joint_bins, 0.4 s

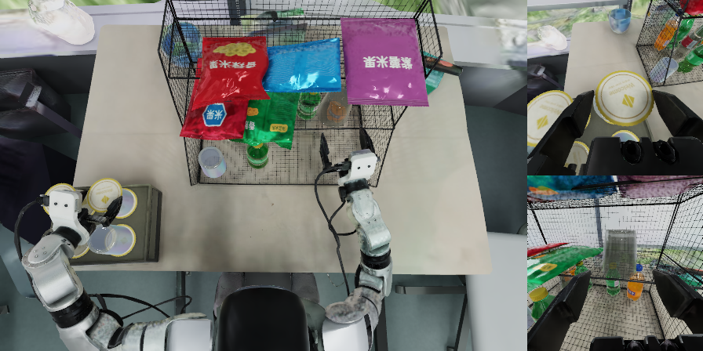R joints -30 -35 -12 -27 46 45 -11, 390 -178 234, 99 15 2, 15 -99 0, 82. L joints 1 78 52 -1 -40 68 -51, 272 357 204, 79 -17 -59, -19 -98 3, 78. Camera 136 -3 843, 26 0 -96, -3 -100 -1

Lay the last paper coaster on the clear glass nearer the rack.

128 128 128 128 128 128 128 255 124 126 123 133 130 125 135 203
